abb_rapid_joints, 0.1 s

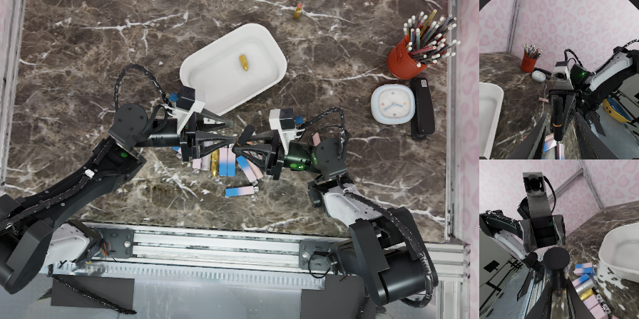R joints 21 90 19 69 -61 33, 238 -50 163, 12 99 -2, 80 -11 -59, 18. L joints -33 88 38 45 52 -24, 259 -18 215, 9 -99 -5, -86 -10 49, 41. Camera 130 -51 998, 10 0 -100, 6 -100 0
T_ROB_R: MoveAbsJ [21.3,89.8,19.1,69.0,-61.2,33.5], vmax, fine, tool0;
T_ROB_R: g_MoveTo 18.4;
T_ROB_L: MoveAbsJ [-33.0,88.1,37.9,44.9,52.2,-24.4], vmax, fine, tool0;
T_ROB_L: g_MoveTo 40.6;

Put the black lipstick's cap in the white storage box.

T_ROB_R: MoveAbsJ [21.4,89.7,18.5,72.7,-61.6,33.3], vmax, fine, tool0;
T_ROB_R: g_MoveTo 0.0;
T_ROB_L: MoveAbsJ [-33.5,89.1,37.6,46.0,52.4,-24.8], vmax, fine, tool0;
T_ROB_L: g_MoveTo 41.4;
